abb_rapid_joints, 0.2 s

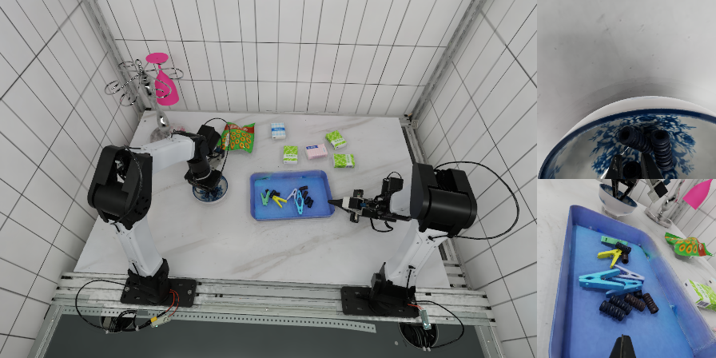R joints -11 107 32 7 -79 -95, 285 -193 52, 26 95 -18, 88 -15 46, 0. L joints -16 105 70 -51 -1 4, 326 214 42, 7 0 -100, -35 -94 -2, 14. Camera -176 -15 833, 57 3 -82, 5 -100 -1
T_ROB_R: MoveAbsJ [-11.3,106.5,31.7,7.2,-78.8,-95.1], vmax, fine, tool0;
T_ROB_R: g_MoveTo 0.0;
T_ROB_L: MoveAbsJ [-15.7,104.5,69.8,-51.3,-0.9,4.2], vmax, fine, tool0;
T_ROB_L: g_MoveTo 14.1;

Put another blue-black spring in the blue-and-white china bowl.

T_ROB_R: MoveAbsJ [-11.3,106.9,31.5,6.5,-75.9,-95.4], vmax, fine, tool0;
T_ROB_L: MoveAbsJ [-15.0,103.8,70.0,-50.7,0.3,5.3], vmax, fine, tool0;
T_ROB_L: g_MoveTo 11.5;
